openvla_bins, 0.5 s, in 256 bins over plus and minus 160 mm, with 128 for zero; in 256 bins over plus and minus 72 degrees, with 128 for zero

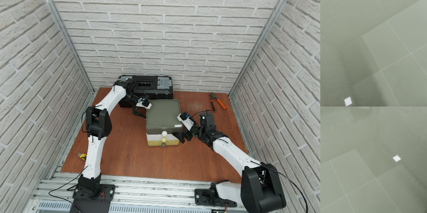R 105 122 809, -72 -5 69, 57 -61 55, 92. L -75 25 900, 73 54 42, -46 84 -29, 92. Camera 859, 1 -64 -77

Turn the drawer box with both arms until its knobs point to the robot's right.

126 118 141 127 115 113 255 109 143 118 112 120 112 255
